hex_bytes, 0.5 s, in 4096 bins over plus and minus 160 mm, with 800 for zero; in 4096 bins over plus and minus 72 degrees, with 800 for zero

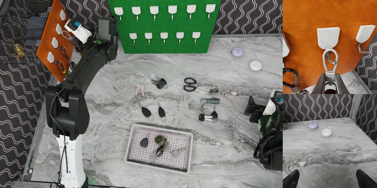R 366 781 343, 22 33 92, 97 4 -25, 90. L -338 634 574, -89 18 42, 41 -7 91, 15. Camera 868, -10 89 45, 99 11 0

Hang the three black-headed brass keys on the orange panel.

8008008008008008000008027FB7FB8057FB809E00
